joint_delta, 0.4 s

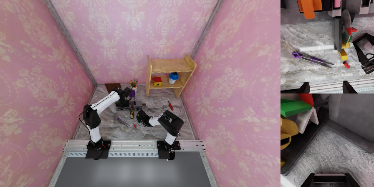R joints 48 99 33 20 9 10, 277 -41 14, 57 40 -72, 56 -83 -1, 43. L joints -36 109 101 -83 5 -34, 277 87 159, -8 -7 -99, -4 -100 7, 50. Camera -111 -54 898, 62 0 -79, 0 -100 0

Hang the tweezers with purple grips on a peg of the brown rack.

R500500500500500500495 L484409375560471241495
